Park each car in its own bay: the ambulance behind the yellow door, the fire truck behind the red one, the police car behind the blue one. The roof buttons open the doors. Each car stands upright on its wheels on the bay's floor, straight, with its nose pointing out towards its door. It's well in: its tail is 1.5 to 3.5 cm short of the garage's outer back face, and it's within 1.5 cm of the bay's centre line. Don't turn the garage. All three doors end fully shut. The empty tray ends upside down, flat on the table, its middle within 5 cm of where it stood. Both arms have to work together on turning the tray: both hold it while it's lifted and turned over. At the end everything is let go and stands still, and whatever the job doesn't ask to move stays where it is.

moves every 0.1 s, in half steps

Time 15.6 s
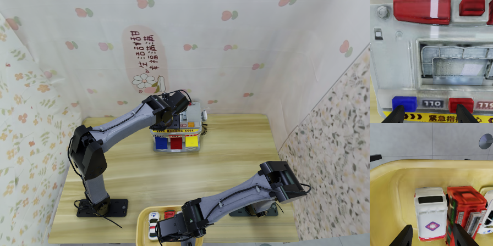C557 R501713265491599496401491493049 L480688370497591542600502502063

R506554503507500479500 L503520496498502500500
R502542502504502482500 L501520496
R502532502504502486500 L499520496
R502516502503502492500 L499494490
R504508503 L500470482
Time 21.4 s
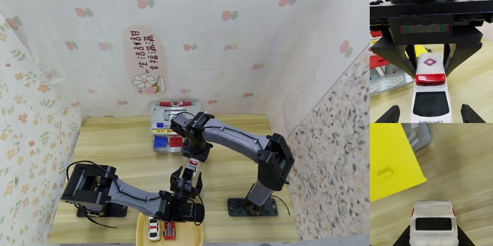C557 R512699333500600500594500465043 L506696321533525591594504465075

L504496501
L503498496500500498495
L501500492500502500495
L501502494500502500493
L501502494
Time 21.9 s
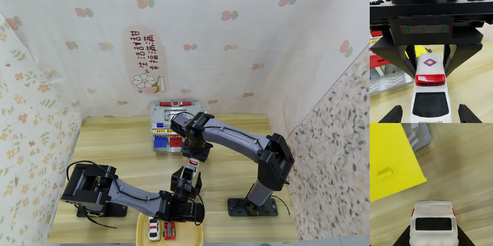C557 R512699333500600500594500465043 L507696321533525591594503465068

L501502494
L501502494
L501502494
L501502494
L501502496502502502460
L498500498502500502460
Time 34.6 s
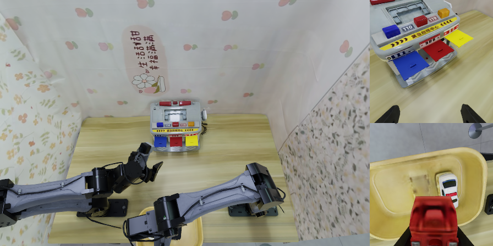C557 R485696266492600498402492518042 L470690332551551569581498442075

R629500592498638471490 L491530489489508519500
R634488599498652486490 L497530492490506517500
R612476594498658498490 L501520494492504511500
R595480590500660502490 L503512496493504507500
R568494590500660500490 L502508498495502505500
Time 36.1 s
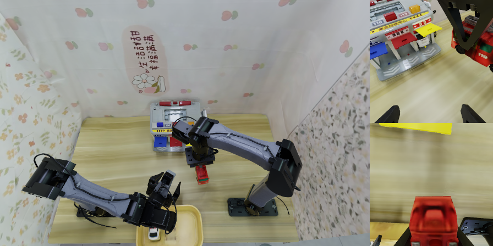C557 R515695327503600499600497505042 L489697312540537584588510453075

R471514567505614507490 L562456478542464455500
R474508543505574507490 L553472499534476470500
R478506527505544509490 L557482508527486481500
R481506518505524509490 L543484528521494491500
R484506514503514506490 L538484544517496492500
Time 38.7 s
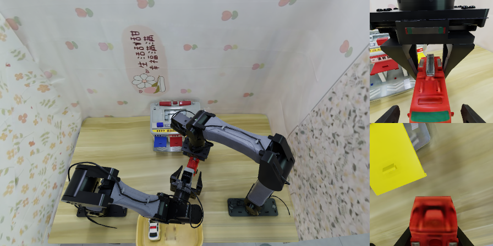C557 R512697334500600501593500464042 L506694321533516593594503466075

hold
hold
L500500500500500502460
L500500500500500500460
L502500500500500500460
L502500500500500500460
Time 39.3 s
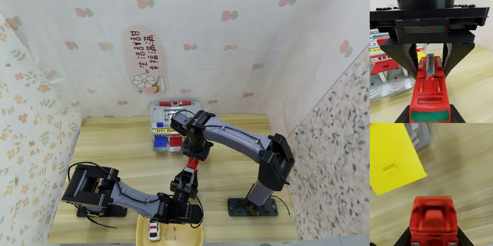C557 R512697334500600501593500464042 L506694321533516593594503466042

L502498500500500500460
L502498500500500500460
R502498500500498500529
R502498500500498500529
R502498498500498500526
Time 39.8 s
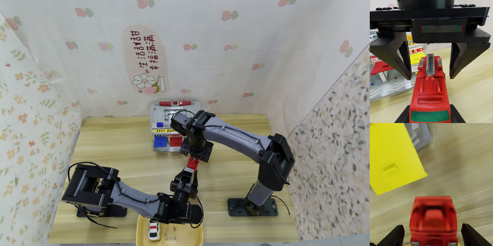C557 R512697334500600501593500464069 L506694321533516593594504466042

hold
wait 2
R510460497500498500500 L494512499496504501490
R519422495500496500500 L486526500494506503490
R555424479500476500500 L477540503491508505490
R592442464500458500500 L469552504487510504490
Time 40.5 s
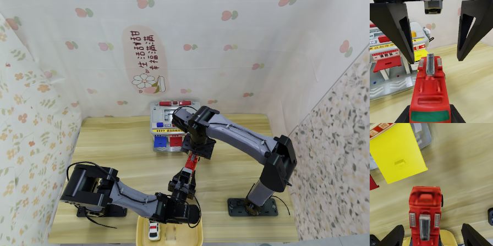C557 R512691334499600502595501468069 L504696321533517593594506465042

R631478441499440496500 L465556507485512504490
R644504433497426494500 L462558509484512502490
R642516435497418495500 L462552513486508500490
R637518440499414496500 L462548515490504501490
R588510460498434498500 L464532525492498497490
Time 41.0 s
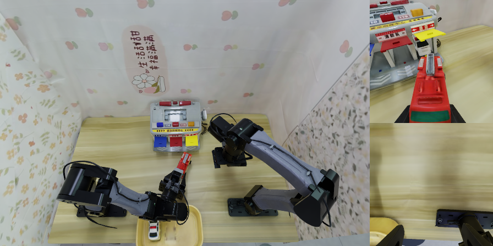C557 R542690321499600502600501509069 L494706323535525590592510461042

R542502475496454497500 L463520535495492495490
R509500493496472497500 L467506552495486491490
R502502498496486497500 L468500560495482489490
R500502498496494497500 L477498562497480492490
L486498559497482495490
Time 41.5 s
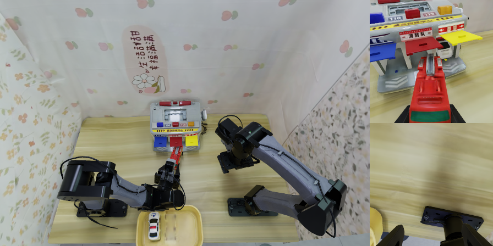C557 R545690320499600502597501524069 L487707334524524594596506474042

L493502553498482498490
L501502553499484496490
L508506533498490498490
L508514517
L509516505
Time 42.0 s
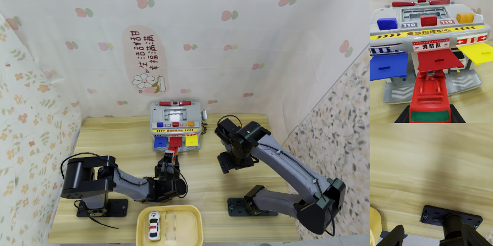C557 R546691319500600500597500525069 L486705341515524596599503484042

L508516503
L508516503
L508516503
L506514503
L506508503
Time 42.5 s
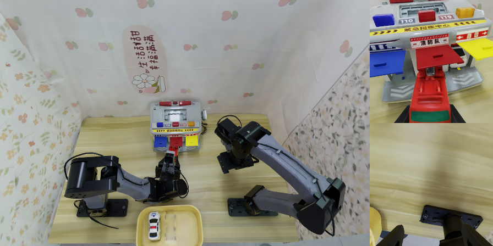C557 R546691319500600500597500525069 L486707341515525596598505483042

L506502503
L504500501
hold
hold
hold
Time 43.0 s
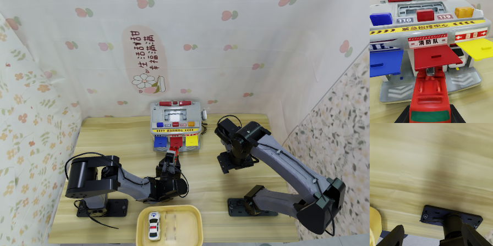C557 R546691319500600500597500525069 L486707341515525596598504483042

hold
L502506500
L504512501499500504490
L505510509500498502490
L506504515500494500490
L507500525500492498490
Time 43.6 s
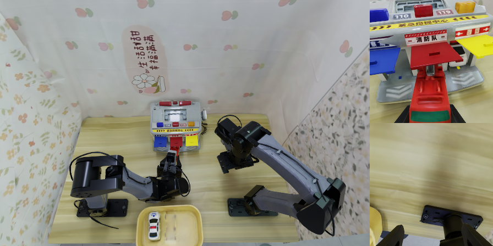C557 R545690319500600500597500524069 L487709343514525596599505484042

L508500531500490498490
L508504533500488500490
L508504531500488500490
L507504525500492500490
L500506518500494502490
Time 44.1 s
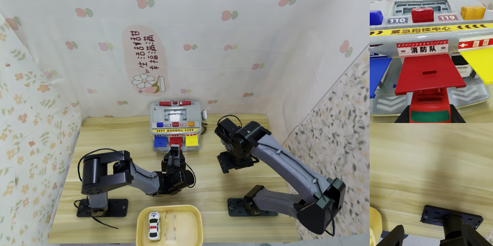C557 R545690319500600500597500524069 L490709349507525597600504491042

L494508511
L497504506
hold
hold
hold
R490494470505456507500 L499498506500498498490
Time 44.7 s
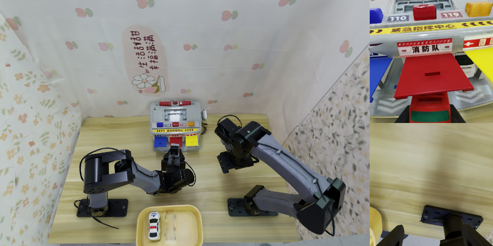C557 R545690319500600500597500525069 L489709350506525597600505492042

R478488440512414514500 L498498512502496498490
R471484415517380521500 L503494521505496495490
R475486402517366521500 L506492527509496495490
R477494402516362514500 L510490532511496493490
R473500405514360512500 L510488534513496494490
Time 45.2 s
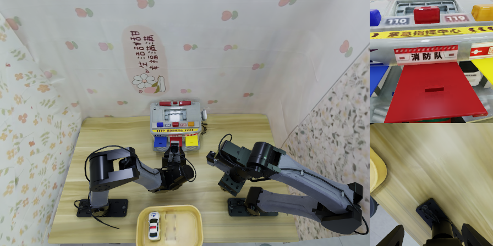C557 R538685302482598506552504585069 L489710355504522597600504495042

R468512411514360504500 L510490532513496494490
R463522418514362500500 L508490531513494494490
R454536423513362492500 L506490529511494493490
R443546430514362486500 L502490529511492495490
R431552430514360484500 L498490526509492495490
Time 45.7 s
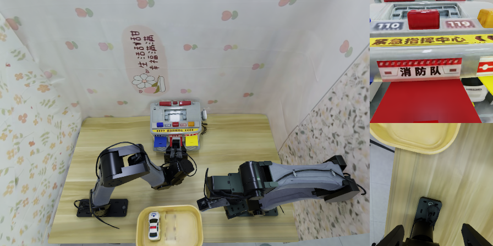C557 R534689283491600496465500594069 L490710361501517599600502498042

R425552429514358486500 L497494524508492497490
R412544435511368495500 L496506518502492500490
R395532443506378503500 L494518511497492504490
R366524461502402514500 L493516505497494504490
R348524473501422520500 L490516501497496504490
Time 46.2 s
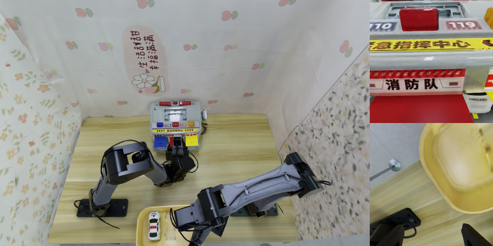C557 R519698271506600498412506547069 L491711364499516599600502501042

R339524482501434524495 L490514499
R334524487503442525495 L490510499
R332524491503446525494 L490510499
R331526493503448523500 L490510499
R337526494503448523500 L490510497
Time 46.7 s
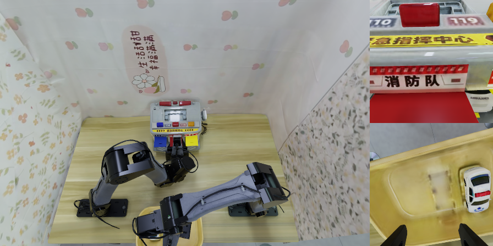C557 R489703267498600497402499518063 L491712364499516599600502501042

R341528494505448521500 L492508499
R385536498504460517500 L492504499
R425546502504472513500 L494502499
R465536507505482509500 L494502499
R477524507505488509500 L494500499
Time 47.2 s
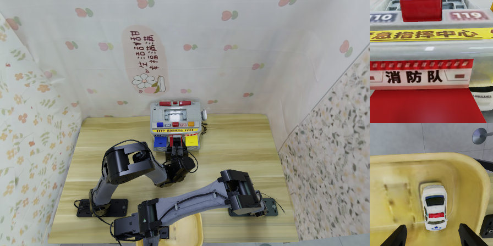C557 R473708265493600496400493500062 L490712364498517599600503502042

R483518508503492506500 L494500499
R487518508503494505500 L496500499
R491518509503494505500 L496500499
R491518509504494503500
R493516509504496503500
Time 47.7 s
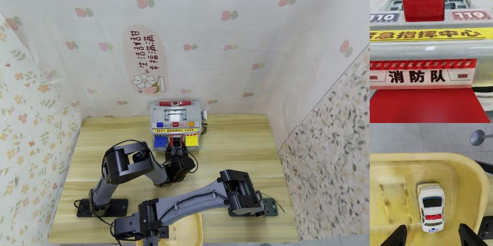C557 R472709265491600496400491497062 L490712364497517599600503502042

R493512507
R497508506
R500506502
hold
hold
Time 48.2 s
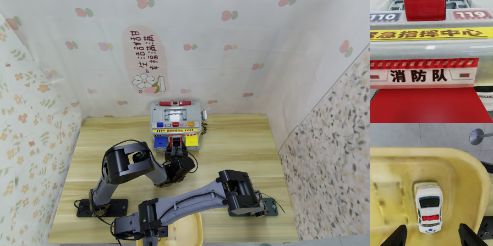C557 R471710266490599497401490496062 L490713364497517599600503502042

hold
hold
hold
L500500498500500500521
L500500498500500500521
L500500498500500500519
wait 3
R498498500 L504498486500504502500
R496496497 L504498472499508504500
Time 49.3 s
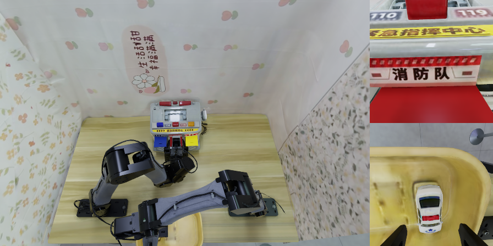C557 R471711266490599497401490496062 L489713364497517599600504502061

R496514497501500496500 L504504458499512506500
R496532497503500492500 L507506447499516508500
R496548497504500488500 L514496459500514502460
R494552497504500486500 L513486478500508498460
R492540497501500490500 L513478494503504494475
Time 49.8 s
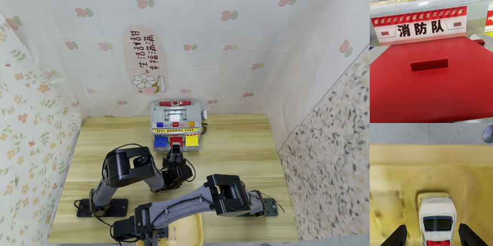C557 R473721266500600499400500496062 L488717357502519598599511496021

R488526496501500496500 L511478495503502492494
R486504496 L511478495503502494500
R484492496 L511478495503502492500
R484488496 L511480495501502494500
R486488496 L509486495
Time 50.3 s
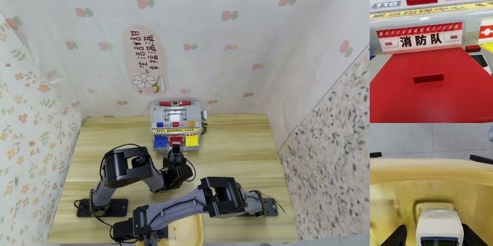C557 R473724266503600500400503496062 L489715357502518598600509496017

R486488496499500504460 L506494497
R486488496499500504460
R490490497500500502460 L500504500
R498494498500500500460
R502498498500500498460
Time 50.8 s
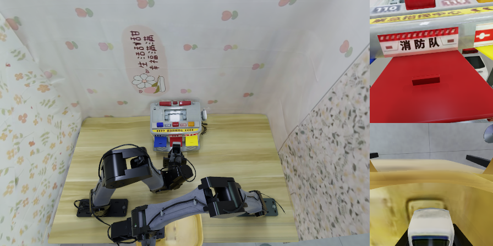C557 R471723266500600499400500496040 L489714356503518598599509495017

R506498499500500498460
R504498501 L502500512501496496500
R506498501 L503500525503492496500
R506498501 L502500541503488494500
R506498501 L497504550503486494500
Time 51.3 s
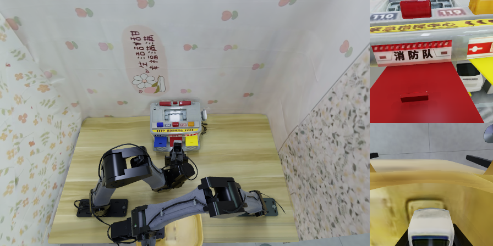C557 R471723266500600499400500496040 L491712359502517599600505497017

R506498501 L488514555500484498500
R506498501 L487522549500486500500
R504498501 L493522539500490502500
L493524533500492502500
L493524523499494504500
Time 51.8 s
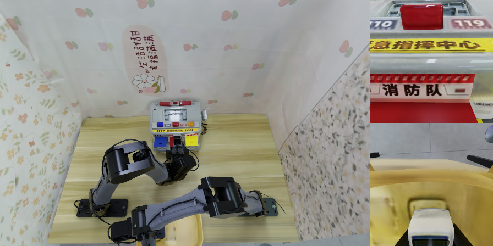C557 R471723266501600499400501496040 L491711366495516599600502504017

L494522517
L494520499499500506500
L496520483497504506500
L497514451497514510500
L492510422496522512500
